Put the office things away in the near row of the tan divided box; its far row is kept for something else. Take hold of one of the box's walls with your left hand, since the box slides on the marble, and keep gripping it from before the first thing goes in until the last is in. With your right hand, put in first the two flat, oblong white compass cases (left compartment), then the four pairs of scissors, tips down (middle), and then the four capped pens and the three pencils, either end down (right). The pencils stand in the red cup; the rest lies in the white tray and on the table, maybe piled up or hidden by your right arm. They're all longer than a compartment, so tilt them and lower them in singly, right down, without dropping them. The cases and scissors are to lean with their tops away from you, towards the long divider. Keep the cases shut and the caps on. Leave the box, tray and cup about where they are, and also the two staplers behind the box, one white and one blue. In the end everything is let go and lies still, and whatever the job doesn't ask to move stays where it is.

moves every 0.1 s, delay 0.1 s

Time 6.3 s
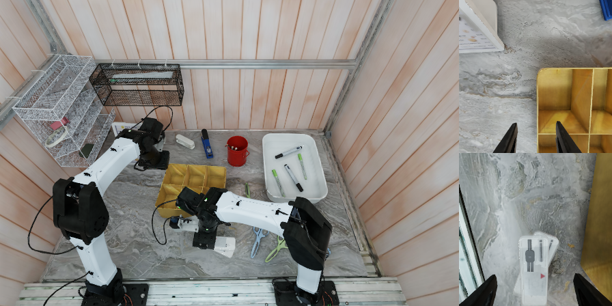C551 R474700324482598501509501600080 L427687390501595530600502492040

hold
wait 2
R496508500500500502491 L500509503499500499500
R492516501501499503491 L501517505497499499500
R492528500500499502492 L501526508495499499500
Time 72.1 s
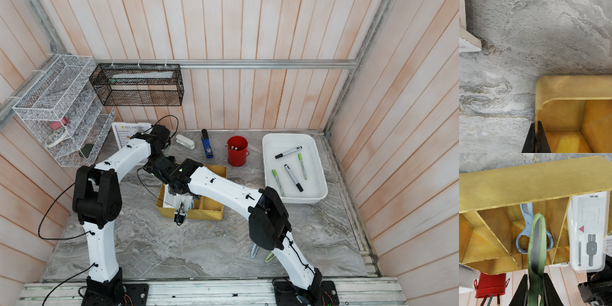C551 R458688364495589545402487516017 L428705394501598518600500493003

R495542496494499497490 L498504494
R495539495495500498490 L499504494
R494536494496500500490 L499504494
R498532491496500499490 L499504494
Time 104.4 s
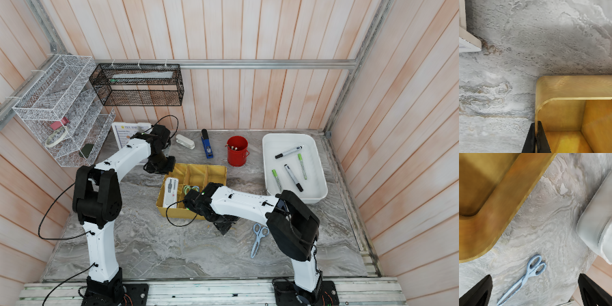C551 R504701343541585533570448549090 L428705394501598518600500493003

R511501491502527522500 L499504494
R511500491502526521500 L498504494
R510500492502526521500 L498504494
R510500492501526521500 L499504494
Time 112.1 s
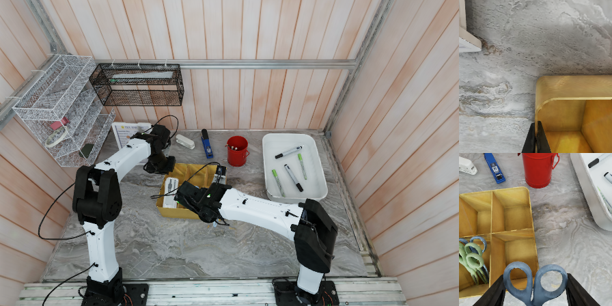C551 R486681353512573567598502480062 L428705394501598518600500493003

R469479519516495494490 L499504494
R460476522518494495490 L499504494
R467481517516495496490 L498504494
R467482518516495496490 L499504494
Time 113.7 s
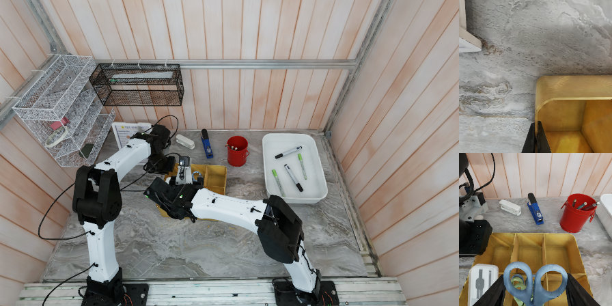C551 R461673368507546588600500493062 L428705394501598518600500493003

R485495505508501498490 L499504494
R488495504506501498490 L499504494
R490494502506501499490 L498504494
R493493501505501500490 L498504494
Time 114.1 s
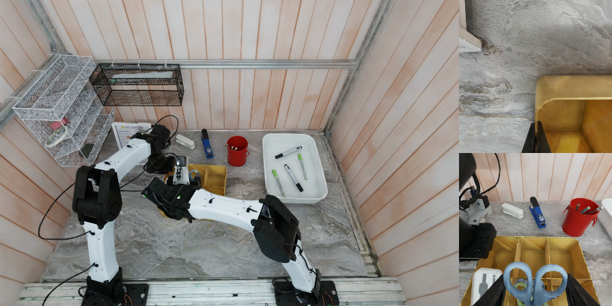C551 R459673369507544590600498493062 L428705394501598518600500493003

R493493501505501500490 L499504494
R494494501505501500490 L499504494
R494494501505501500490 L499504494
R494494501505501500490 L498504494
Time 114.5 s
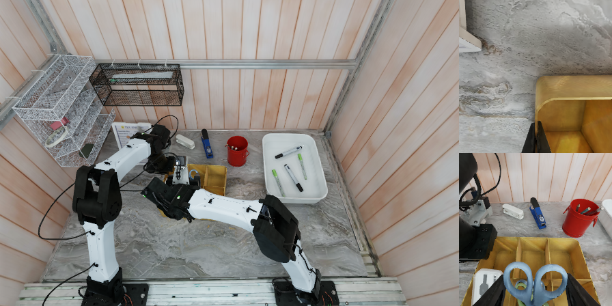C551 R459673369506543590600499493062 L428705394501598518600500493003

R494495500504501499490 L499504494
R495495500504501499490 L499504494
R495495500504501499490 L499504494
R495495500504501499490 L499504494
R495495500504501499490 L499504494
R495495500504501499490 L498504494
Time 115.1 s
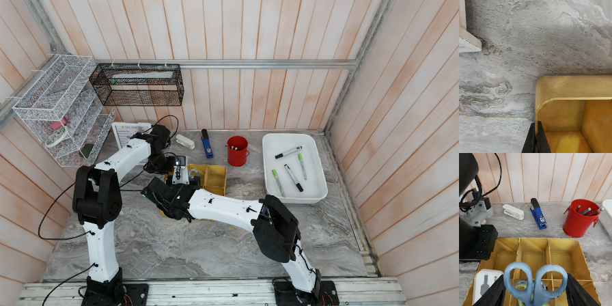C551 R459672369506543590600499493062 L428705394501598518600500493003

R495496500504501499490 L498504494
R496498501 L498504494
R498499501 L499504494
R498499502 L499504494
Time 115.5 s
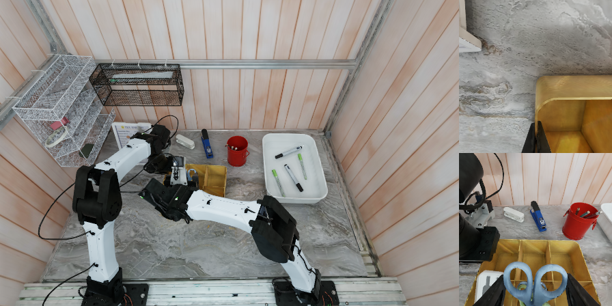C551 R458672369507540591600498493062 L428705394501598518600500493003

R498499501 L499504494
R498499501 L499504494
L499504494
L499504494
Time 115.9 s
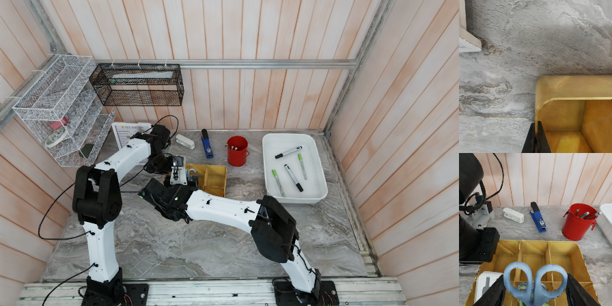C551 R458671369508540591600498493062 L428705394501598518600500493003

L499504494
L498504494
L498504494
L499504494
L499504494
L499504494
L498504494
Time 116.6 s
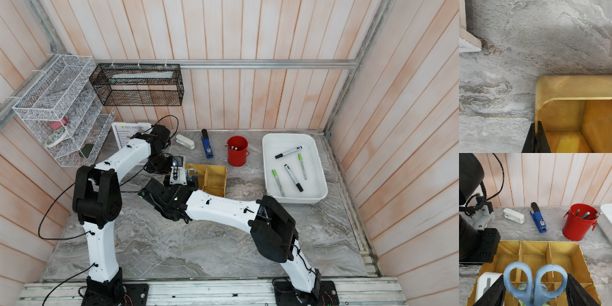C551 R457671370508539592600498493062 L428705394501598518600500493003

R499508500500500502490 L498504494
R498515499501500503490 L498504494
R498527498501501503490 L499504494
R500538496 L499504494
R501543496 L499504494
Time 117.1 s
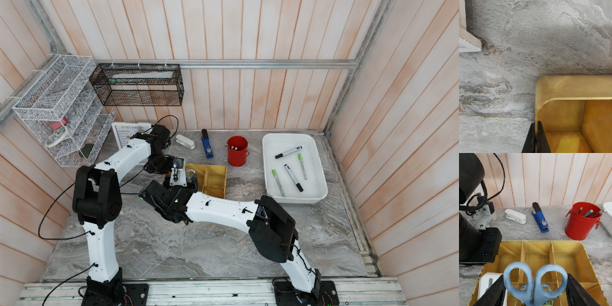C551 R456674370507538592600501492062 L428705394501598518600500493003

R502544496 L499504494
R503542495 L499504494
R503540495 L498504494
R503536492500502502490 L498504494
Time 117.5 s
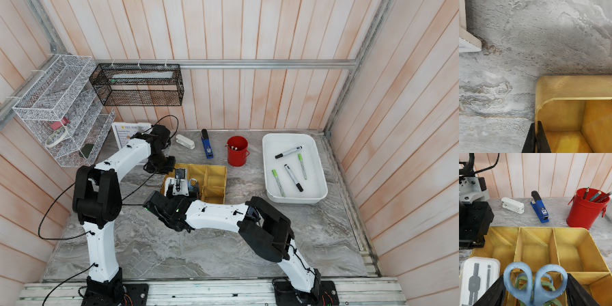C551 R457687368507539592600499493062 L428705394501598518600500493003

R502532490 L499504494
R503528490499501501490 L499504494
R506528490 L499504494
R508522494 L498504494
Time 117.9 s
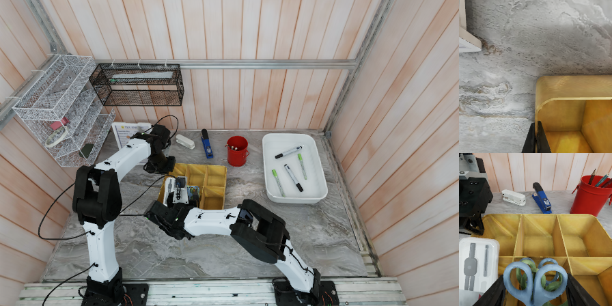C551 R455694365506538592600501493062 L428705394501598518600500493003

R508519496498501498490 L498504494
R508519497497501497514 L499504494
R508519497497500497513 L499504494
R508518497497500497510 L499504494
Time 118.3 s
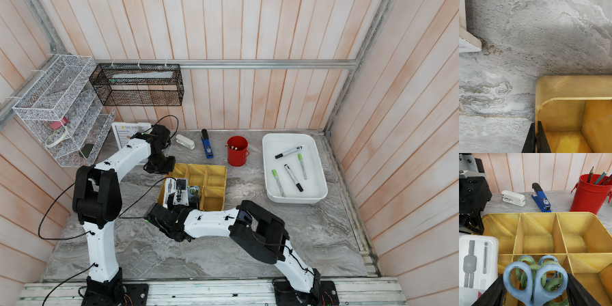C551 R456695365507537593600502492068 L428705394501598518600500493003

R507515497497500497500 L499504494
R506513498497500498500 L498504494
R506513498497500498500 L499504494
R507505492496500496500 L498504494
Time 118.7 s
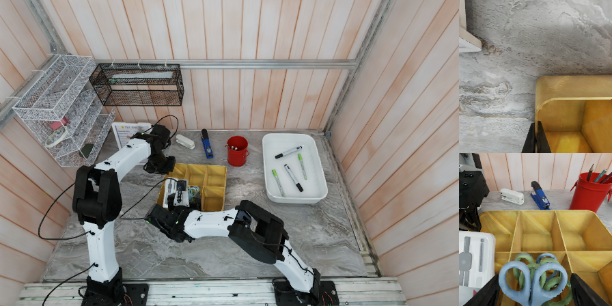C551 R456696365508537593600501492073 L428705394501598518600500493003

R508498486495500494500 L499504494
R512486481492496496500 L499504494
R514473479489493499500 L499504494
R529472488487494501490 L498504494
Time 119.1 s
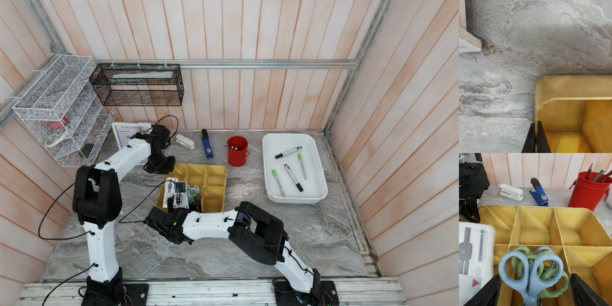C551 R457696362508540591600496493073 L428705394501598518600500493003

R541473497486495502490 L498504494
R550484504486496500494 L499504494
R539498505488497498500 L499504494
R537504506487496497493 L499504494
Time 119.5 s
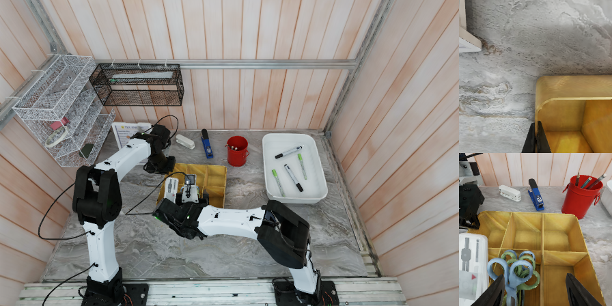C551 R466686361503547588600500497064 L428705394501598518600500493003

R537505506487495497493 L498504494
R544503507486495498500 L498504494
R533498505489496500500 L499504494
R534497508490496500495 L499504494
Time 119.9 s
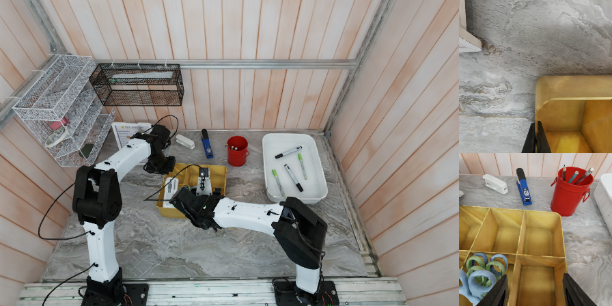C551 R477686365504555583600497497057 L428705394501598518600500493003

R535502508489495499495 L499504494
R541506508487495498500 L499504494
R531503505490496500500 L499504494
R532502506490496501500 L499504494
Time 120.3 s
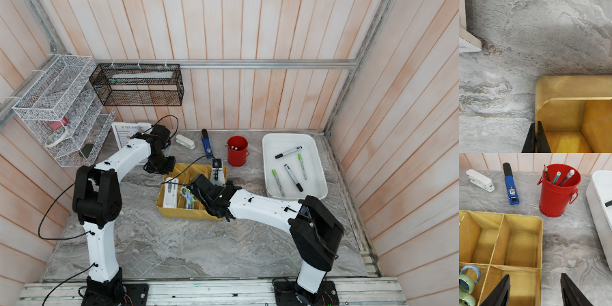C551 R488685370505561579600496497053 L428705394501598518600500493003

R533505506489495500500 L498504494
R539507508487495500500 L498504494
R532505505490496500500 L498504494
R531506504490495500492 L499504494
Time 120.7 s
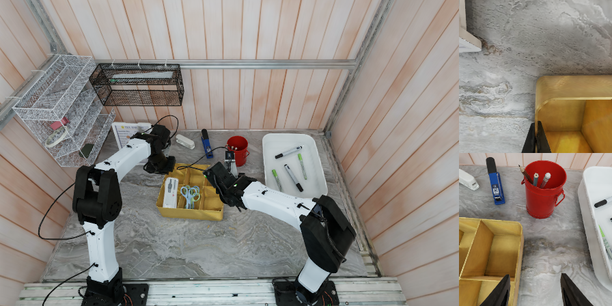C551 R499685375506566575600495497053 L428705394501598518600500493003

R530507504489494500492 L499504494
R536508508488495500500 L499504494
R530506504490496501500 L499504494
R528505504491496501500 L499504494
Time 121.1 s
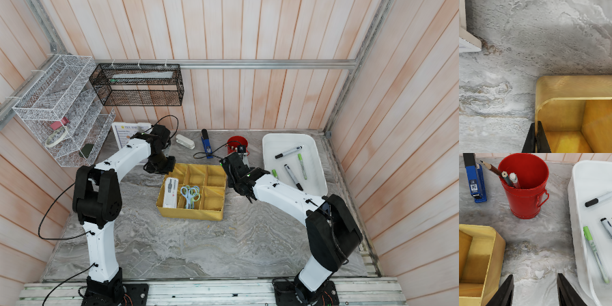C551 R510687381507572569600493497045 L428705394501598518600500493003

R526503505491495502500 L499504494
R532503510491495502500 L498504494
R525501508493496502500 L498504494
R524502509493496502500 L499504494
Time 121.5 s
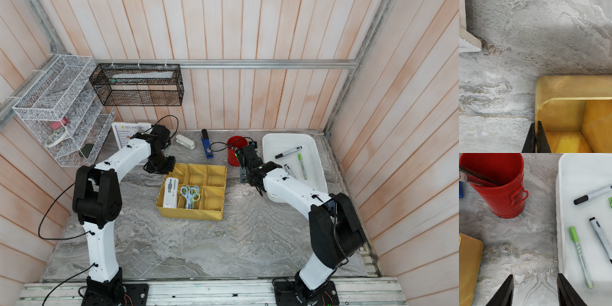C551 R521689385509577564600492497045 L428705394501598518600500493003

R523505510491496502500 L499504494
R528509514489496502500 L499504494
R523510510491497502500 L498504494
R523512508490496501500 L499504494
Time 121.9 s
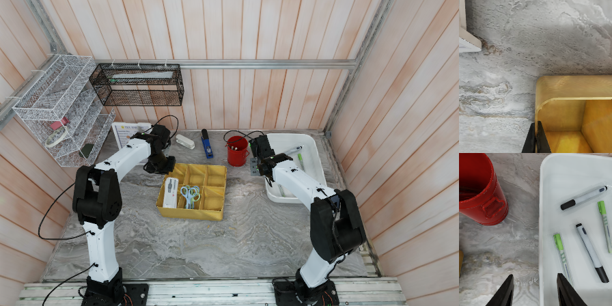C551 R530689391510579560600491496045 L428705394501598518600500493003

R524513507489496501500 L499504494
R528513513489496502500 L499504494
R522511508491497502500 L498504494
R524512506490497502500 L499504494
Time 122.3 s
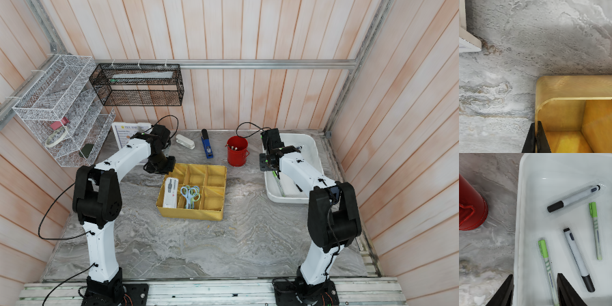C551 R540692396512583554599489496045 L428705394501598518600500493003

R524513507489497502500 L499504494
R527514512489497502500 L499504494
R521512506491497503500 L499504494
R524514504489497503500 L499504494
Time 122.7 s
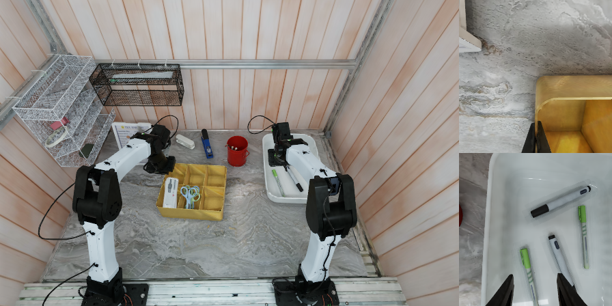C551 R549694402513586549599487496045 L428705394501598518600500493003

R524514505488497503500 L498504494
R527514511487497503500 L499504494
R531517511487498503500 L498504494
R534518509487498503500 L499504494
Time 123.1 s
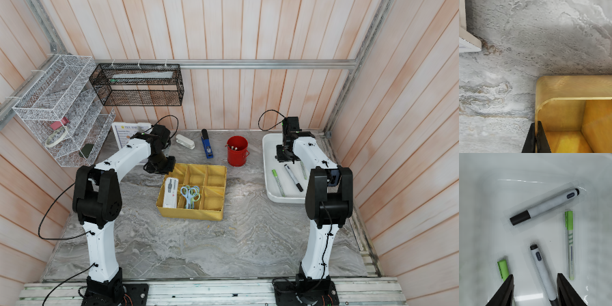C551 R559697408515589542599485497045 L428705394501598518600500493003

R531517508487498504500 L499504494
R518513502489497504500 L499504494
R513512500490497505500 L498504494
R511511497491498505500 L498504494
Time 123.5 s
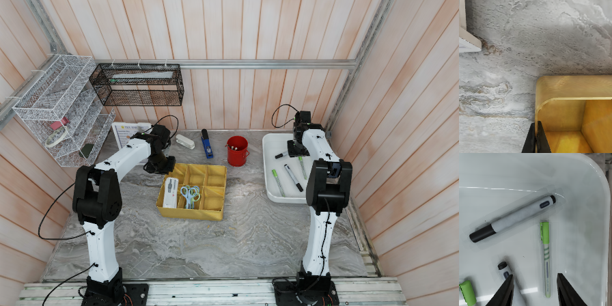C551 R572700415518592535598483496045 L428705394501598518600500493003

R509510501492498505500 L499504494
R508511500493498505500 L499504494
R507511497493499505500 L499504494
R504509493493499506500 L498504494
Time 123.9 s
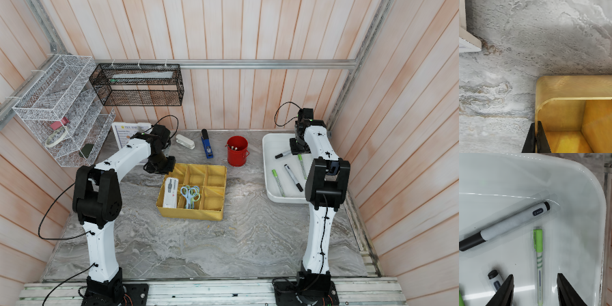C551 R575701418518593532598482498045 L428705394501598518600500493003

R503508493494499506500 L498504494
R502508494494499506500 L499504494
R502508495495499506500 L499504494
R503509496495499505500 L499504494
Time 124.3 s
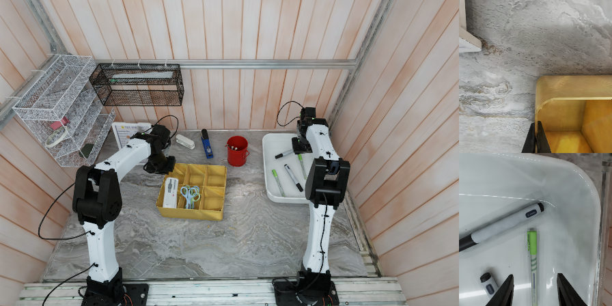C551 R577702419518594531598482498045 L428705394501598518600500493003

R504510495494499505500 L499504494
R502509495495499506500 L498504494
R500508493495499506500 L498504494
R497507490495499506500 L498504494
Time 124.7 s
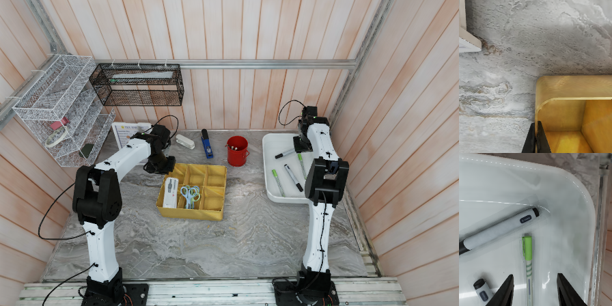C551 R579703421518594530598482498045 L428705394501598518600500493003

R496506491496499506500 L499504494
R496506492496499506500 L499504494
R496507492496499506500 L499504494
R496506493496499506500 L499504494
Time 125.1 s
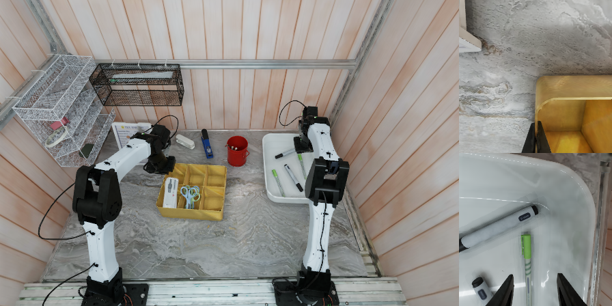C551 R579703420518594529598482499045 L428705394501598518600500493003

R496507493497500506500 L499504494
R496507493497500506500 L498504494
R496507492497500506500 L499504494
R496507492497500506500 L499504494
